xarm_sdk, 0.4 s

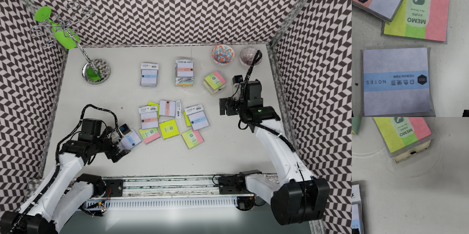R 331 -265 141, 57 7 -82, 11 -99 0, 93. L 184 206 59, 25 -44 -86, -84 -54 4, 94. Camera 3 -25 891, 34 0 -94, -2 -100 0
right.set_servo_cartesian([330.7, -265.2, 141.5, -179.7, -34.8, 6.3])
right.set_gripper_position(839)
left.set_servo_cartesian([184.3, 205.7, 58.8, 177.3, -30.4, -55.6])
left.set_gripper_position(846)

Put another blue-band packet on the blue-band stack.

right.set_servo_cartesian([330.6, -265.0, 141.3, -179.7, -34.8, 6.3])
right.set_gripper_position(847)
left.set_servo_cartesian([209.7, 192.6, 24.9, 181.6, -32.1, -55.3])
left.set_gripper_position(849)
